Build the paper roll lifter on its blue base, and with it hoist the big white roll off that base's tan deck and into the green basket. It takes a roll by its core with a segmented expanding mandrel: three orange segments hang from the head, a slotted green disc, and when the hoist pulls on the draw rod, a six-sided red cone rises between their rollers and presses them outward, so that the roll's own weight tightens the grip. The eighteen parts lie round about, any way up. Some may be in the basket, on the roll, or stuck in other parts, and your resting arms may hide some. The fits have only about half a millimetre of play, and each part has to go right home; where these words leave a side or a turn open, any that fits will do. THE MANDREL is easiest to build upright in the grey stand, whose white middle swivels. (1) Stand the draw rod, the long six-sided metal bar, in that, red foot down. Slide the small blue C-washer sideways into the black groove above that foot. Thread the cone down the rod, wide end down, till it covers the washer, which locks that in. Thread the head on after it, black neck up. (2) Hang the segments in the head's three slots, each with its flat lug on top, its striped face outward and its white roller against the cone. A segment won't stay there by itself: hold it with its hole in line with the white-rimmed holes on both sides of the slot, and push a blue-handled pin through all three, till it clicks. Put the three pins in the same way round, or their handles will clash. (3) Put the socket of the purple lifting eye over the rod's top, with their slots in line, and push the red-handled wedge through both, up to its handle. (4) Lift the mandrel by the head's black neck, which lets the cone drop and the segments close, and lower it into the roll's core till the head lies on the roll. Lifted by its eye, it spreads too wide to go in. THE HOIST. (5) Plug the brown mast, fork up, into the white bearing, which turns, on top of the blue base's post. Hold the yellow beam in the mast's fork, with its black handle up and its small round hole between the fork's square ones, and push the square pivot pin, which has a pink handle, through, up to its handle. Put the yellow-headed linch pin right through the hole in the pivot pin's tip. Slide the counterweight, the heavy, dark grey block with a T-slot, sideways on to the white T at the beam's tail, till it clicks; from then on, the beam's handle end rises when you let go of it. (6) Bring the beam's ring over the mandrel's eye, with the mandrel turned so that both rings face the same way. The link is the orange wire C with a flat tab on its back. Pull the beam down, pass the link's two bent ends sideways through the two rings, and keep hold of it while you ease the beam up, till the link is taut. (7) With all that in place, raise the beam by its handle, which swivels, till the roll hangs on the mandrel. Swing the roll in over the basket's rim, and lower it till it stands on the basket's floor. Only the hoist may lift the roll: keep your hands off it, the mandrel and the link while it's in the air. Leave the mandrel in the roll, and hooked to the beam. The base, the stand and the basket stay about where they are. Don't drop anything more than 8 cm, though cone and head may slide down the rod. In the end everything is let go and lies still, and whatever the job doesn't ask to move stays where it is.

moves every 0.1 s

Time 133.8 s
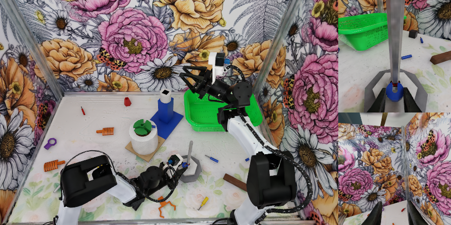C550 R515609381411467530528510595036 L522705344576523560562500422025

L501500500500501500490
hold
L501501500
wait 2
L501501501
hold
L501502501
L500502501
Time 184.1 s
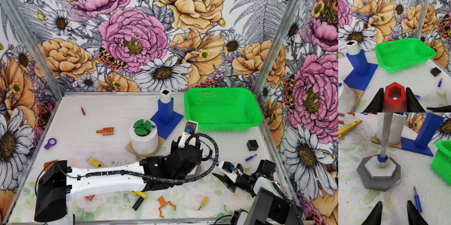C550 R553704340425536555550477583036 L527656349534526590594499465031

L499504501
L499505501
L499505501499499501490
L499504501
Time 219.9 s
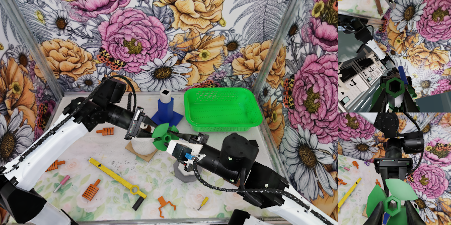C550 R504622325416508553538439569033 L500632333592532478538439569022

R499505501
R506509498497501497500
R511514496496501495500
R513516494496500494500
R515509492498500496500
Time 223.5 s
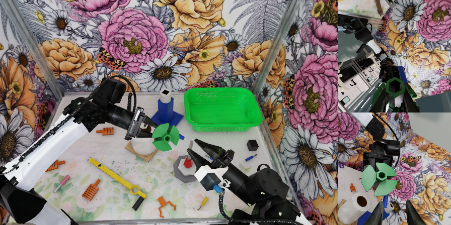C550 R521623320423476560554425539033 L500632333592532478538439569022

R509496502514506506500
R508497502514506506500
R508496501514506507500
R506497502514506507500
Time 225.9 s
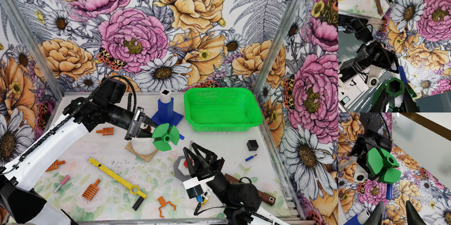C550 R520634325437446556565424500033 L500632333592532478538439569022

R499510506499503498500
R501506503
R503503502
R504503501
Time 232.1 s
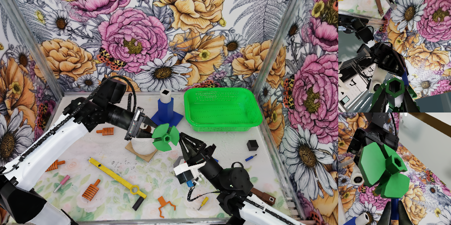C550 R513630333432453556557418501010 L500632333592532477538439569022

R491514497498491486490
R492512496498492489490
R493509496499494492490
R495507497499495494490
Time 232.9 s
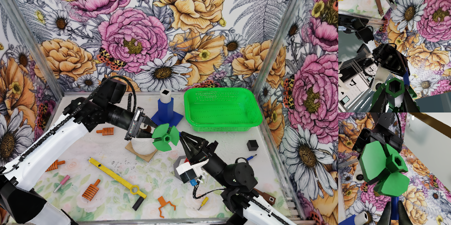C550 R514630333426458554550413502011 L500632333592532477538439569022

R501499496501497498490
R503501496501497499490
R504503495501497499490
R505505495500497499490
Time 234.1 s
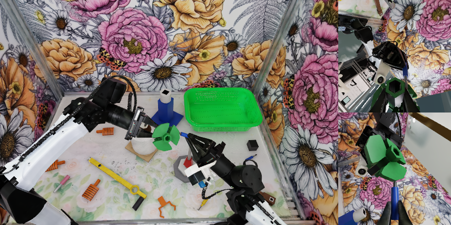C550 R519631333425459552548412500011 L501632333592531478538438569022

R506509500498500502490
R504507499
R502507499
R502505498
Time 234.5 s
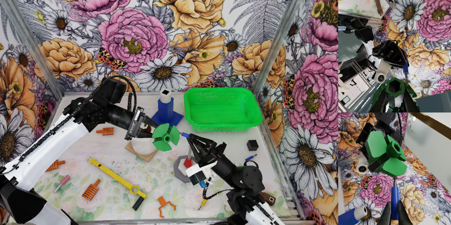C550 R520632333425459553548412500011 L501632333592532477538438569022

R502504498
R502505498
R502505498
R501504498
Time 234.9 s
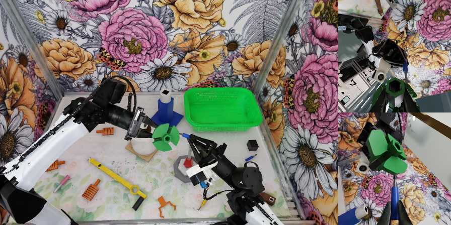C550 R521633333426459553549413501011 L500632333592532477538439569022

hold
hold
hold
hold
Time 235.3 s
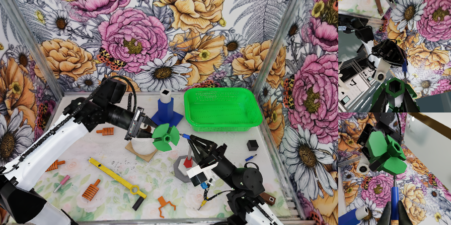C550 R521633333426459552549413501011 L500632333592532477538439569022

hold
hold
R500500500 L492494496498501500490
L483489492496503500490
L481488496500501500490
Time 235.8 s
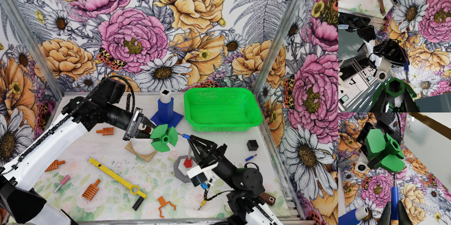C550 R521633333426458552549413501011 L498631333592533477539441571022

L483487503505499500490
L488493502507499501490
L492494501509499501490
L496502499509500502490
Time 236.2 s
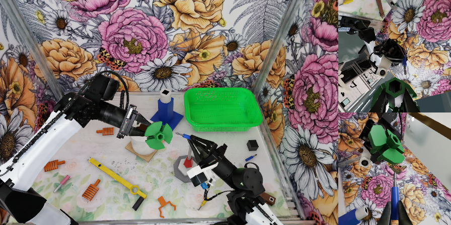C550 R521633333426458552550413501011 L495630333591535479539438568022

L498508497509500504490
L498508496510500504490
L498508496511500504490
L498508495512501504490
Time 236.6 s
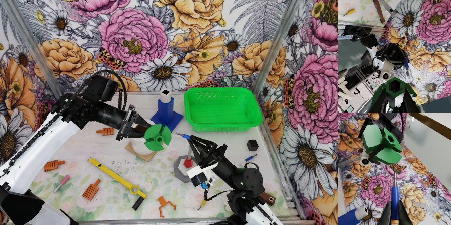C550 R521633333426458552549413501011 L494631333590539484540434563022

L499508496512501505490
L499507498514500504490
L500506500515500504490
L500506500516500504490
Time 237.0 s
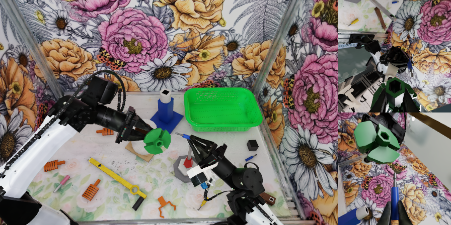C550 R521633333426459553549413502011 L494632332589544488543430557022

L500505501516500504490
L500506501516500504490
L499507502517500504490
L499507502518499505490
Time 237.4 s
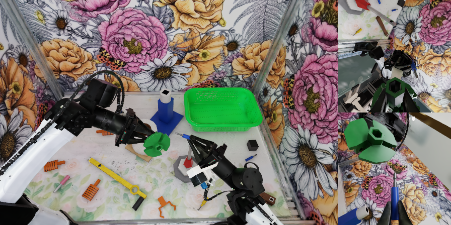C550 R521633333426459553549413502011 L493634331586550494547425547022

L499506504519499505490
L499504505521499505490
L498504507522499506490
L498504509524499506490
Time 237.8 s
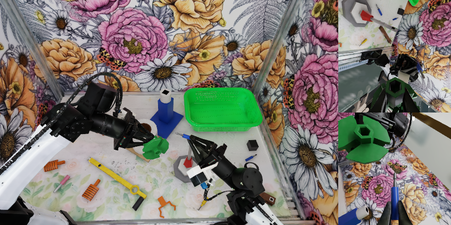C550 R521633333426459553549413502011 L492635330583556503552422535022

L497503510526499507490
L497503512528498508490
L497501514529498508490
L498499516530498508490
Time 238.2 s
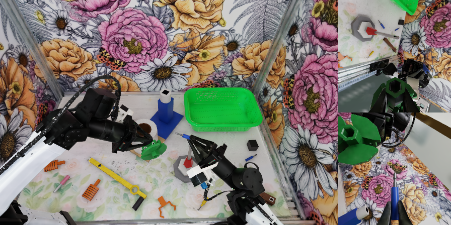C550 R521633333426459553549413502011 L490637330577562516559421518022

L499498519531498508490
L502496521532498509490
L504494522532498509490
L507493524531498509490
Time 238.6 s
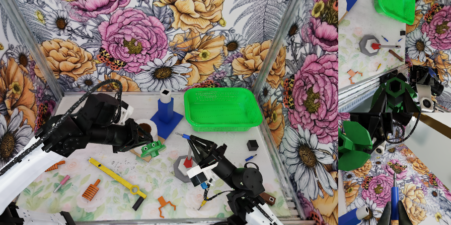C550 R521633333426459553549413502011 L490638333571564531567426499022

L508492525531498509490
L509484526531497507490
L512478527531497506490
L514478528529496506490
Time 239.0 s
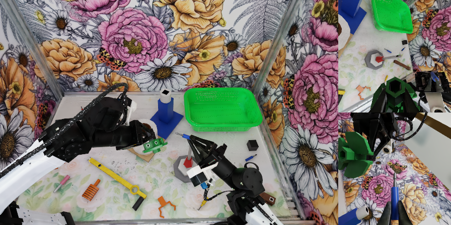C550 R521633333426459553549413502011 L492636336565561545574435482022

L516480528528496506490
L519481528527496506490
L520480527526496505490
L521480525524496505490
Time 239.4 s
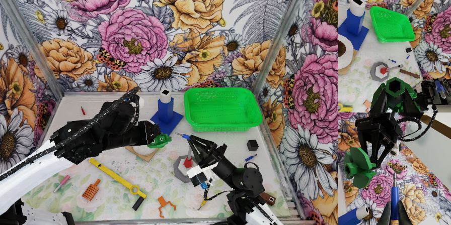C550 R521633333426459553549413502011 L496636340559558556580447471022

L522479523523496504490
L522479521521496503490
L522480519520496502490
L521481517518496502490
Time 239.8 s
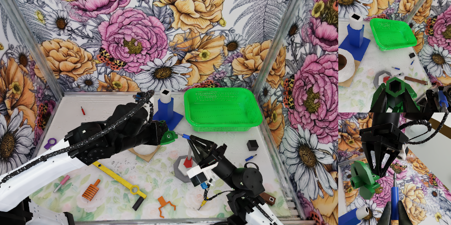C550 R521633333426459553549413502011 L501636343555554563583456465022

L520482516517496501490
L517481515515496500490
L515481514514496500490
R498498495501497500490 L515481514514496499490
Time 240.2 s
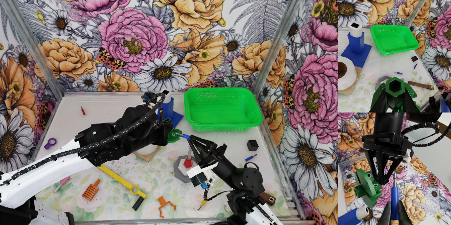C550 R521633333425459552549413502011 L505635345552551569585464462022

R495497491502494500490 L515482513513496499490
R500499491502495500490 L515483512513496499490
R507501493502496500490 L515484512512496500490
R512509501498499500490 L515483511512495499490
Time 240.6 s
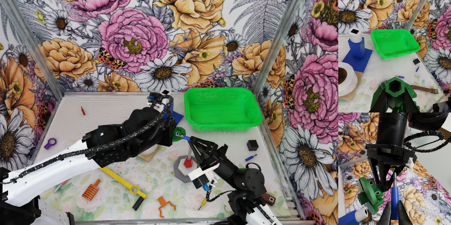C550 R522633331424458550548412500011 L508635346550548572586469460022

R512520507493500499490 L515483512512495499490
R509513508492500500490 L514483511513495499490
R508501507494500501490 L514484511513495499490
R506493506495500501490 L514484510512495499490
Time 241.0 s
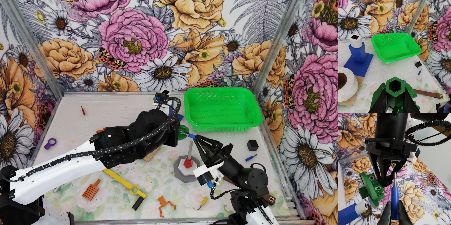C550 R526633334425460553548412501011 L511635347548544576588474460022

R505488506495500501490 L514485510512495500490
R504488507494500500490 L514485509512495500490
R504491509492501500490 L514485509512495500490
R504491511490501500490 L513485508512494499490
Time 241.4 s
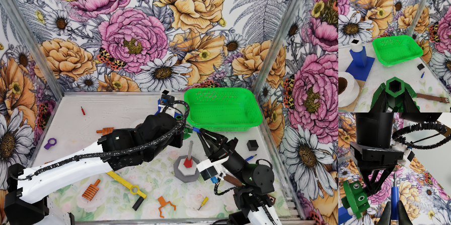C550 R528626334427459554548412499011 L514635348545541579589480459022

R504491512489501499490 L513485508511494499490
R506487513487502499490 L513485508511494499490
R507485514486503499490 L513485507511494499490
R508481512486503499490 L512486507511494499490
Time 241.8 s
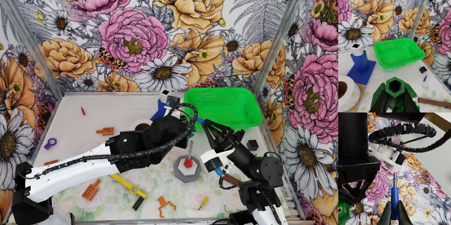C550 R531615335428462558547412500011 L517635348542538582591485460022

R509479510486503500490 L511487506511494499490
R507486510486503500490 L509487506509494499490
R506486506489502501490 L508487506509495499490
R506485503491502501490 L508488505508495499490
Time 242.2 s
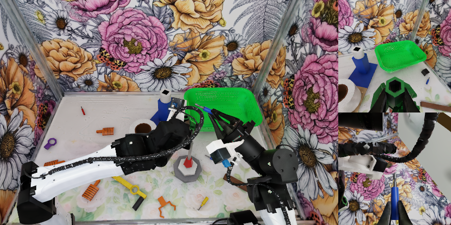C550 R533604334431464562547412501011 L519635348540535585591489461022

R508479501493503501490 L509489505508495499490
R507483501494502501490 L509490504508495498490
R506482499496502501490 L509490504508495498490
R505482498496502501490 L508490504508495498490
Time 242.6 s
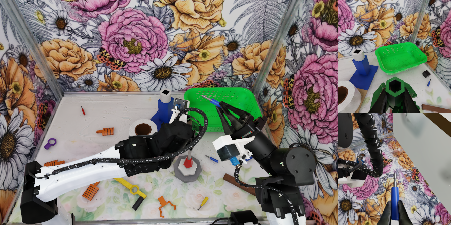C550 R536593331433461563547412496011 L521634348539532586592491462022

R506476496498502502490 L508492504507495499490
R505481498498502502490 L508493504507495499490
R505487500498502502490 L509494503507494499490
R504492502497502502490 L511492502508494499490
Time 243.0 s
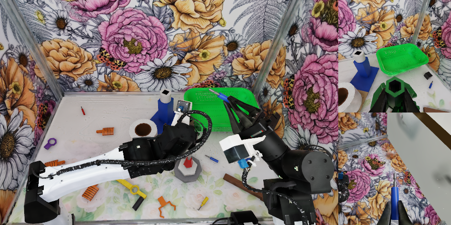C550 R538583325435457562548413490011 L522635348537530588593493463022

R504498507496502501490 L512498501508494500490
R503503510495501501490 L512504500508494501490
R502509514494501501490 L511505499507495499490
R500511514493499502490 L510506499507496498490
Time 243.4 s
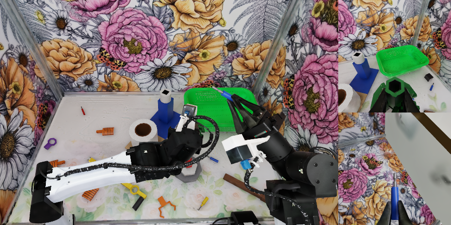C550 R539581324436456563548413487011 L525636347536527590593495464022

R499510514493499502490 L508513500505497499490
R500510514493499502490 L506516502504497499490
R500510513494500501490 L505513503504496499490
R500508509496500501490 L503511503503496500490
